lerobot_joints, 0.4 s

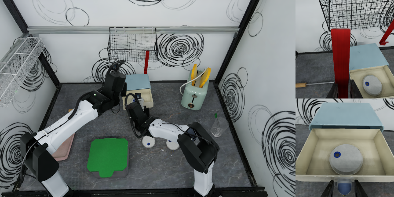R joints 44 107 69 2 32 22, 422 -16 138, 86 10 -49, 11 -99 0, 30. L joints -37 100 96 -28 -37 -14, 446 86 313, 91 6 -42, 1 -99 -11, 18. Camera -132 -48 895, 63 -2 -77, -2 -100 1
{"right_j1.pos": 44.4, "right_j2.pos": 106.9, "right_j3.pos": 69.1, "right_j4.pos": 2.1, "right_j5.pos": 32.2, "right_j6.pos": 21.6, "right_grip.pos": 33, "left_j1.pos": -37.2, "left_j2.pos": 100.2, "left_j3.pos": 96.3, "left_j4.pos": -28.1, "left_j5.pos": -37.4, "left_j6.pos": -13.7, "left_grip.pos": 20}

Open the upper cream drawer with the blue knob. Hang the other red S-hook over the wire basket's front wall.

{"right_j1.pos": 44.5, "right_j2.pos": 106.6, "right_j3.pos": 69.0, "right_j4.pos": 1.7, "right_j5.pos": 32.2, "right_j6.pos": 21.8, "right_grip.pos": 0, "left_j1.pos": -35.5, "left_j2.pos": 103.2, "left_j3.pos": 98.3, "left_j4.pos": -12.0, "left_j5.pos": -38.7, "left_j6.pos": -5.9, "left_grip.pos": 0}
